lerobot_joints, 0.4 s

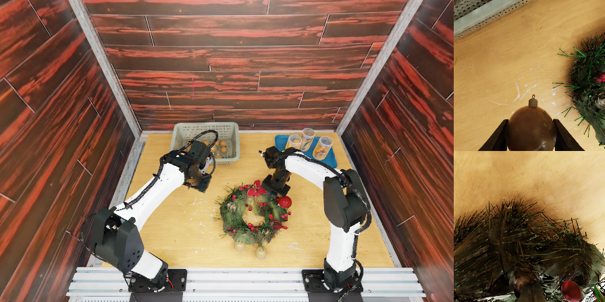R joints 25 113 85 -67 -14 63, 296 -121 67, -18 17 -97, -62 -79 -3, 0. L joints -27 87 76 -60 -4 -3, 307 168 169, 32 -7 -95, -38 -92 -6, 47. Camera -126 55 892, 64 1 -77, 0 -100 -1
{"right_j1.pos": 25.4, "right_j2.pos": 112.7, "right_j3.pos": 84.8, "right_j4.pos": -66.6, "right_j5.pos": -13.7, "right_j6.pos": 62.8, "right_grip.pos": 0, "left_j1.pos": -27.0, "left_j2.pos": 87.4, "left_j3.pos": 76.0, "left_j4.pos": -60.0, "left_j5.pos": -4.4, "left_j6.pos": -2.8, "left_grip.pos": 51}

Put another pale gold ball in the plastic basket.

{"right_j1.pos": 25.4, "right_j2.pos": 115.4, "right_j3.pos": 82.0, "right_j4.pos": -62.8, "right_j5.pos": -11.4, "right_j6.pos": 62.5, "right_grip.pos": 1, "left_j1.pos": -21.2, "left_j2.pos": 98.4, "left_j3.pos": 87.5, "left_j4.pos": -59.4, "left_j5.pos": -7.1, "left_j6.pos": -1.8, "left_grip.pos": 45}
